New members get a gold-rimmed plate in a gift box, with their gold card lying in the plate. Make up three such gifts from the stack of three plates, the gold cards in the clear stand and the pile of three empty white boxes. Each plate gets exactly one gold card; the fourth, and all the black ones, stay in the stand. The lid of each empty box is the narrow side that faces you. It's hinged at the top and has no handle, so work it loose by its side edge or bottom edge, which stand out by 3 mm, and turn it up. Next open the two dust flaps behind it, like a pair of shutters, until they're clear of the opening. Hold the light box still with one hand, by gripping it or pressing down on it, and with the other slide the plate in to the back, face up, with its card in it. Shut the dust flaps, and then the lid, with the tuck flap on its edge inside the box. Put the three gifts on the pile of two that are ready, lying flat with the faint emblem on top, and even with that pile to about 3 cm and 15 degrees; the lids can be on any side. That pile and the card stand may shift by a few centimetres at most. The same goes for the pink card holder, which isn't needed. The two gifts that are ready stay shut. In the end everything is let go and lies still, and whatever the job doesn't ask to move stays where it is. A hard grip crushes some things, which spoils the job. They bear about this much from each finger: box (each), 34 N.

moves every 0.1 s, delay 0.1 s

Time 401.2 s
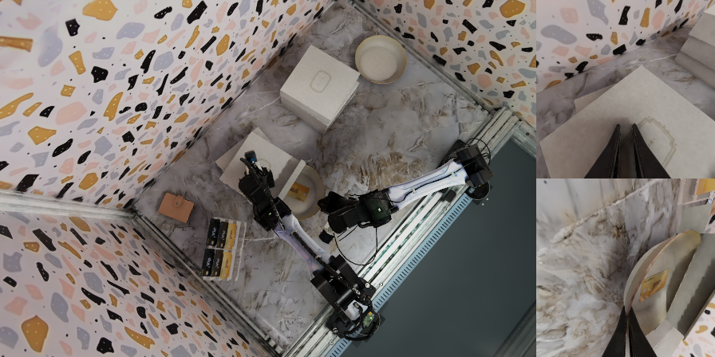C581 R543772276449583521423445531004 L488767307477563574596501529015

R484500507 L506514493495500496500
R480498508499500501496 L506515493494500496500
R479498509 L506515493494500496500
R479497508 L506514493495500496500
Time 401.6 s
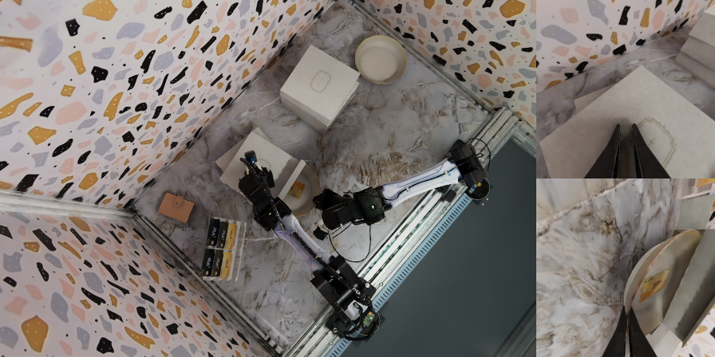C581 R538773279448582523424443531004 L488767307477563574596502529015

R478496510 L506514494495499496500
R478496511 L506514494495499496500
R479496512 L506514494495500496500
R480496511 L506514494495500496500
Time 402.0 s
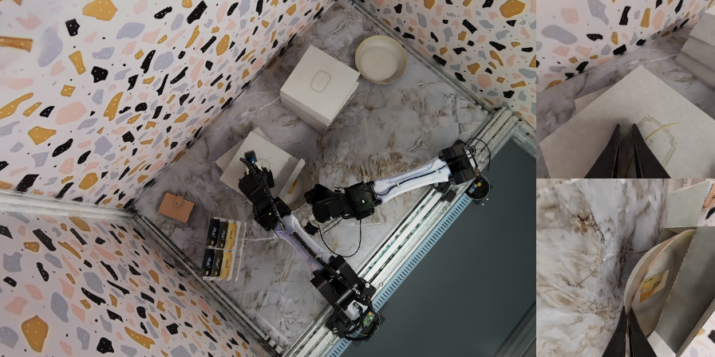C581 R531773284447582523425442532004 L488767307476562574596502529015

R482496509499498498496 L506514494495500496500
R485497508498498498496 L506514494495500496500
R488497506498498498496 L506514494495500496500
R494497502498498498496 L506514494495500496500
